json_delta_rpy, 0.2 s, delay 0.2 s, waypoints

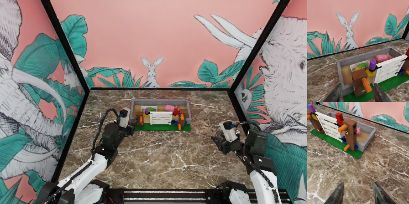R 246 -259 192, 74 45 -51, 52 -85 0, 47. L 342 175 215, 92 -36 -16, -37 -93 0, 49. Camera -106 61 884, 64 0 -77, 1 -100 1

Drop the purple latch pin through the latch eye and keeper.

{"right": {"position": {"x": 0.4, "y": -0.6, "z": -0.8}, "rotation": {"roll": -0.5, "pitch": 0.2, "yaw": 0.1}}, "left": {"position": {"x": -40.3, "y": 59.8, "z": -20.0}, "rotation": {"roll": 3.7, "pitch": 8.3, "yaw": -1.7}, "grip": 0.55}}
